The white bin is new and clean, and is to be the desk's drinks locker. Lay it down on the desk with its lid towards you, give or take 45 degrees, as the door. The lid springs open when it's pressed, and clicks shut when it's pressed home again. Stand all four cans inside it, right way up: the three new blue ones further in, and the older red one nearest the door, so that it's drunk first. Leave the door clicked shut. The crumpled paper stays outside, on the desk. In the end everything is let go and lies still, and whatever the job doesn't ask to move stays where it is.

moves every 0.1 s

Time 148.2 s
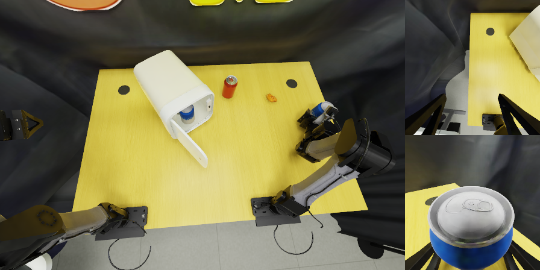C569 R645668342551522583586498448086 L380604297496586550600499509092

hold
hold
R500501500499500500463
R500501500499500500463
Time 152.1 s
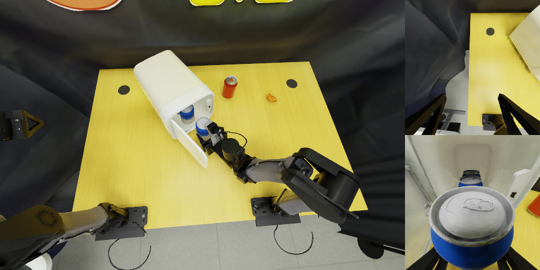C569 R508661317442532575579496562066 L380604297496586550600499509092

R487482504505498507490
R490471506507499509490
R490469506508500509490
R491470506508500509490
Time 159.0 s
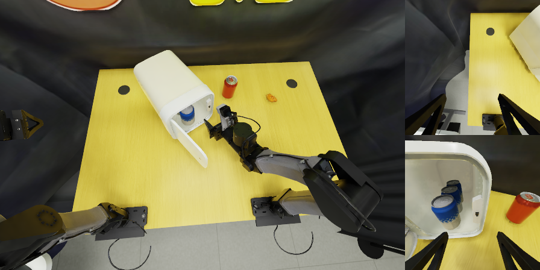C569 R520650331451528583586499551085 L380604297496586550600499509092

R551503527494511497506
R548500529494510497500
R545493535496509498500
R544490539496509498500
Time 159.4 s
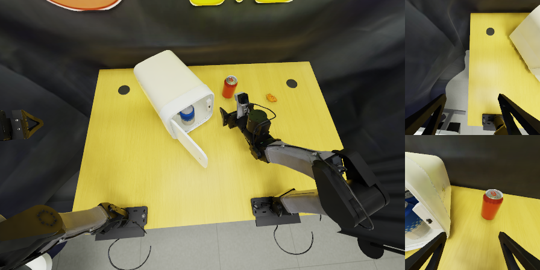C569 R538648345465530589593499537089 L380604297496586550600499509092

R533503537496506499500
R522519533495504498500
R507537520492500497500
R499535512494499498500
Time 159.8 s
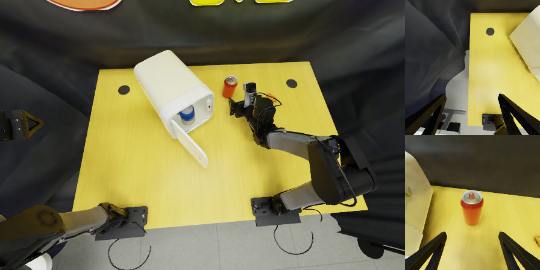C569 R547654355473536589596499529089 L380604297496586550600499509092

R495516506
R495501504
R496492503502498501500
R496492502502498501500
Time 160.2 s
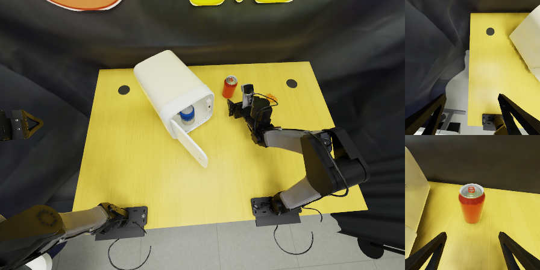C569 R547657357473537589595499530089 L380604297496586550600499509092

R496495501
R498497499
R498498499
R499498500
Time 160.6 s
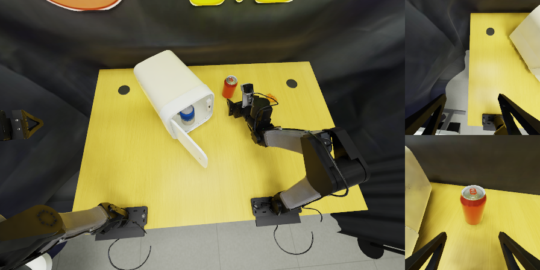C569 R546657357471536589595499531089 L380604297496586550600499509092

R499498500
R500498500
R500498500
R500498500
R500498500
R500498500
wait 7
R497506511503500501500
R493514523506500501500
R491521533507500502500
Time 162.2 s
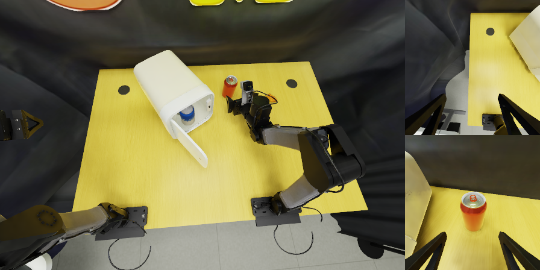C569 R545656362471531590595499531089 L380604297496586550600499509092

R491531531505500501500
R494524520504500501500
R494515518505500501500
R494512517505500501500
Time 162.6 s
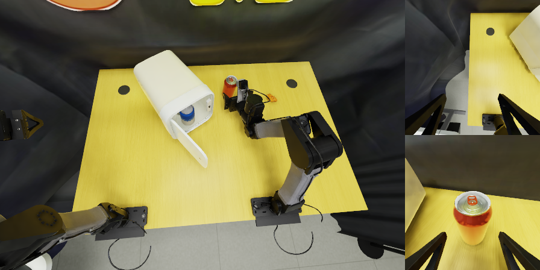C569 R542661369471527592595499531089 L380604297496586550600499509092

R494516517504500501500
R496520510
R496522507
R496520506
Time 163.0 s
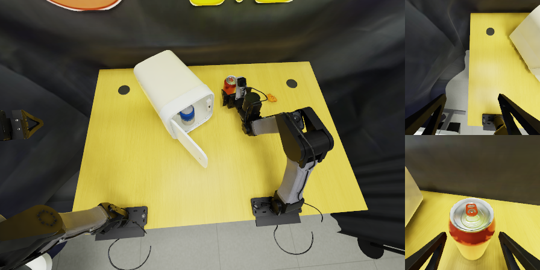C569 R541661374471523593595498531089 L380604297496586550600499509092

R496519507500500500500
R496522506
R497524506
R497524506
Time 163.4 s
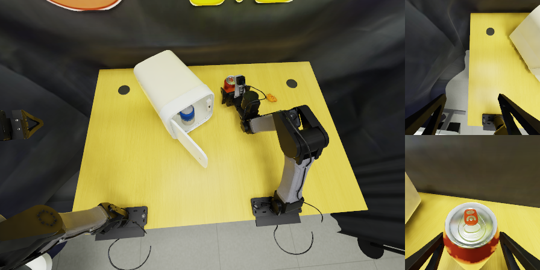C569 R540662377471521593595498530089 L380604297496586550600499509092

R497522503
R498522500
R498523498
R499523497
R499523497
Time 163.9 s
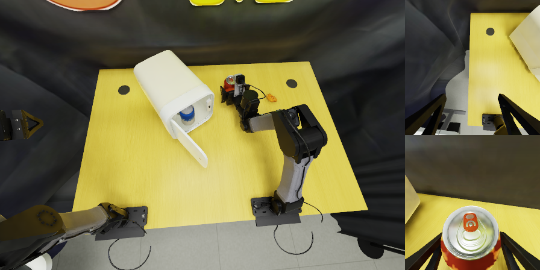C569 R540662378471520593595498530089 L380604297496586550600499509092

R499523497
R500520498
R500512498
R500503499
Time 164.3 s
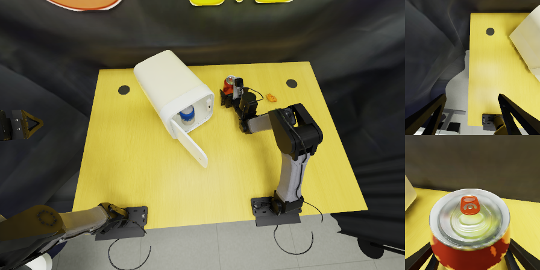C569 R540667377471523593595498530089 L380604297496586550600499509092

hold
hold
hold
hold
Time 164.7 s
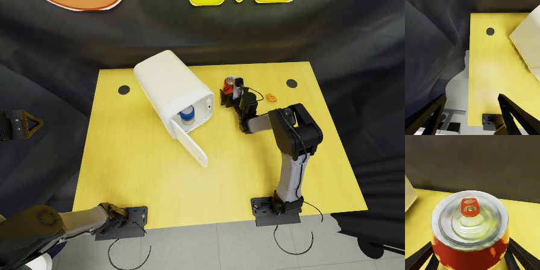C569 R540667377471523593595498530089 L380604297496586550600499509092

hold
R500501499500500500461
R500501499500500500461
R500501499500500500481
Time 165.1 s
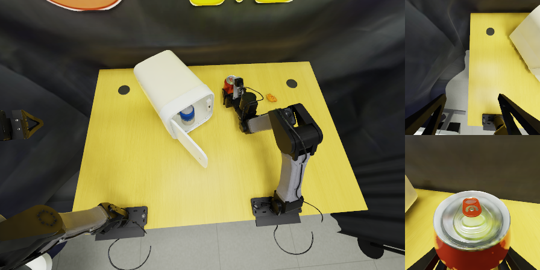C569 R540667377471523593595498531065 L380604297496586550600499509092

R500502499500500500486
R500501499500500500486
R500501499500500500486
R500491500
R500481500
R500460498503500501490
R499439495505501501490
R498425479508501502490
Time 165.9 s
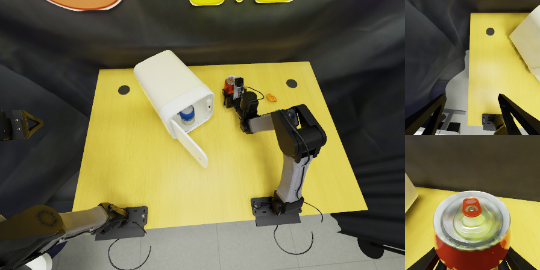C569 R541666375471527592595498531065 L380604297496586550600499509092

R496412468513502503490
R492418457516501504490
R490430452517500504490
R490446446515499504490
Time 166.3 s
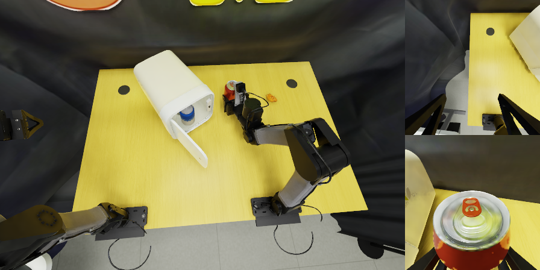C569 R538657359469527591594497533065 L380604297496586550600499509092

R490453444514498504490
R485450446514497505490
R481445449515495507490
R470443456516494509490
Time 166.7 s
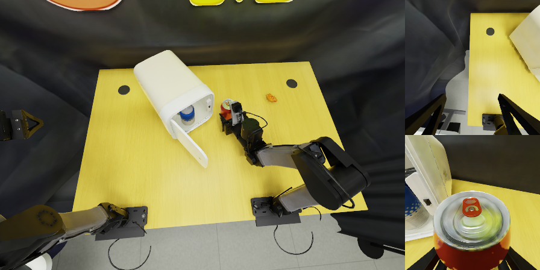C569 R533659337463532587591494540065 L380604297496586550600499509092

R463447460514493510490
R453452466513491511490
R448454469511490513490
R451463476509490513490
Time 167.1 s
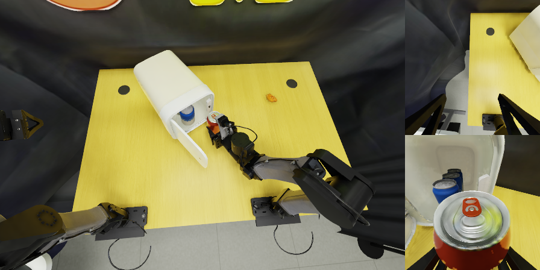C569 R517657322449530581583494555065 L380604297496586550600499509092

R454471481507490512490
R465481492505493510490
R471490500504495508490
R479481506505498509490
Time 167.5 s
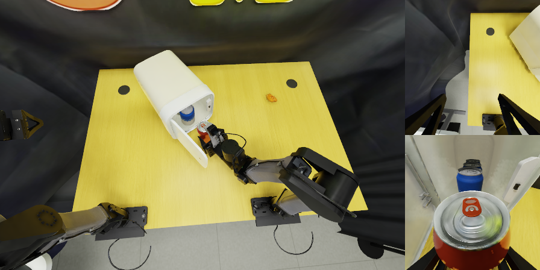C569 R509665316444536574578493562065 L380604297496586550600499509092

R482467509507499512490
R483457510509499514490
R484455510509499515490
R485457509509499514490
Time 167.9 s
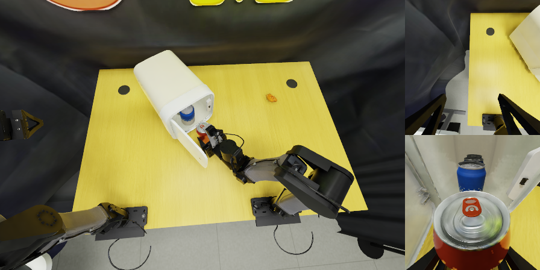C569 R508665316444537574578493563065 L380604297496586550600499509092

R486457510509500514490
R487460509509500513490
R491467506507500510490
R495477502505499507490
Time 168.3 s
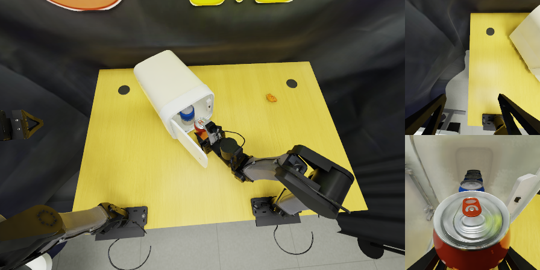C569 R505658319441527576578497562065 L380604297496586550600499509092

R498486500503499504490
R499492499
R500498499
hold
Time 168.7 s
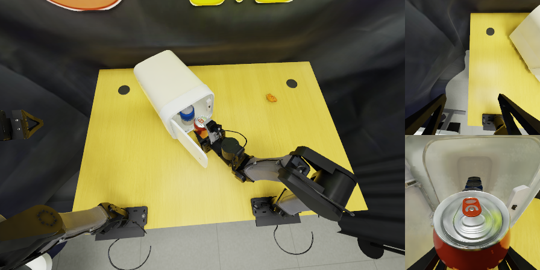C569 R505655319440523576578498562065 L380604297496586550600499509092

R501502499
R501502499
R501502499
R501503499
R501504499
R501504499
R501504499
R501504500
R501504500
R501504499
R501504499
R501504500
R496507507
R491511514500500499490
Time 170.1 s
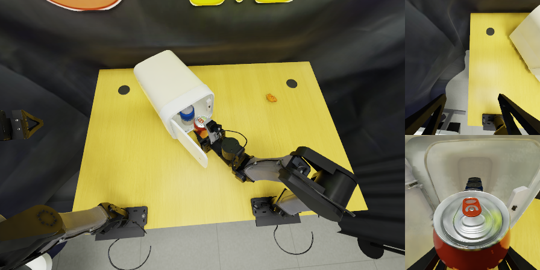C569 R504655319439523576578498563065 L380604297496586550600499509092

R485514522
R482515527501501500490
R483511528
R485505530502502502490
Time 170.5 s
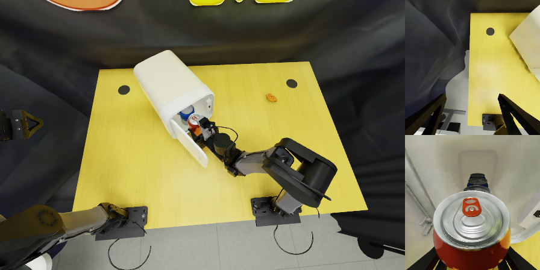C569 R498659324439525575577498564065 L380604297496586550600499509092

R486501532502502502490
R487501532502503501490
R487503533502503500490
R488505534501503500490
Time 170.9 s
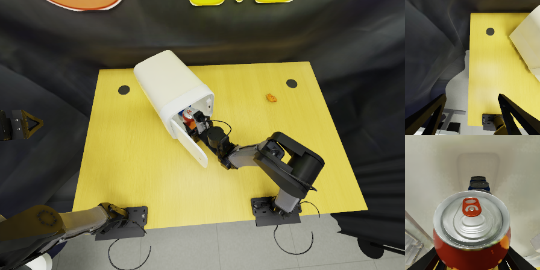C569 R492658331438522575577499564065 L380604297496586550600499509092

R493506527501503499490
R496512523500503499490
R498516520500503498490
R499517518500503498490
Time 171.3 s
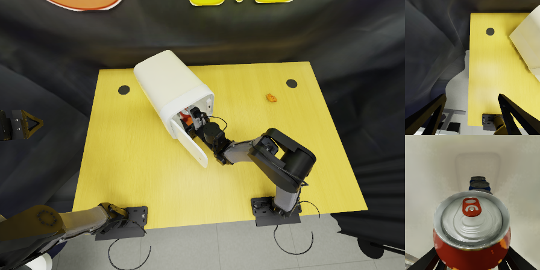C569 R489659334439522576577499563065 L380604297496586550600499509092

R501518515
R503517514
R504516513
R504512513
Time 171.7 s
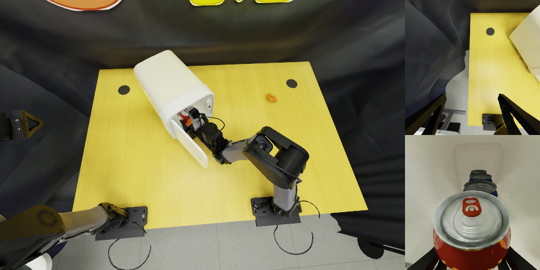C569 R489664335439524575577499563065 L380604297496586550600499509092

R504510513502502501490
R504510513502502501490
R504512512502503501490
R504513512502503500490
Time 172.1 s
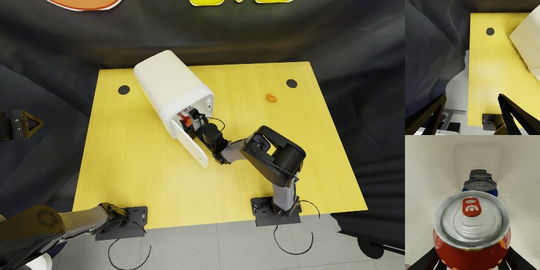C569 R489664335438523576577499563065 L380604297496586550600499509092

R505513512501503500490
R505513511
R505513511
R505513511500503498490
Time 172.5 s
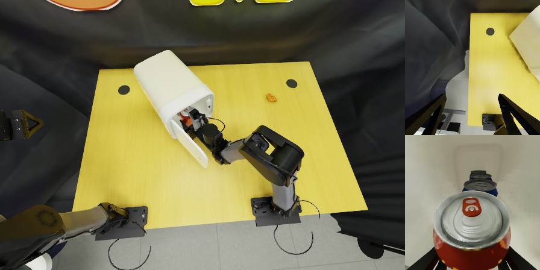C569 R489664336438521576577499563065 L380604297496586550600499509092

R505513511500503498490
R505513509499502498490
R506513506499502497490
R506513503498501496490
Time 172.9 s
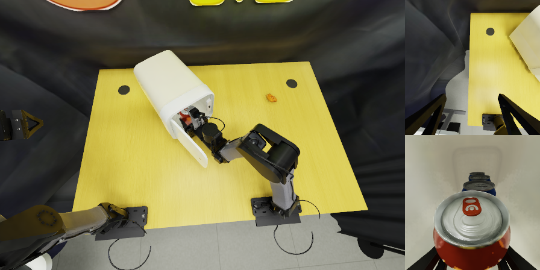C569 R488664337438519576578500563065 L380604297496586550600499509092

R506513502498502496490
R506513502497502496490
R505513501497502496490
R505513501497502496490
R505513500497501496490
R505513500497501496490
R505512500497501496490
